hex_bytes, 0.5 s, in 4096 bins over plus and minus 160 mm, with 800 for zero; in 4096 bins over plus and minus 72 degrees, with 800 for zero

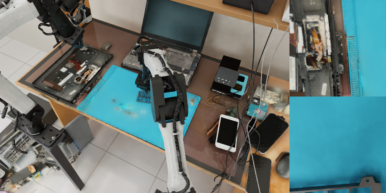R 16 780 631, -2 100 7, 95 4 -31, 7. L -250 565 689, 18 93 31, 84 2 -54, 17. Camera 809, 0 79 61, 100 0 0

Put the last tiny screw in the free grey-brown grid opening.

8447E86CD818827800C35800800800800800800CF8
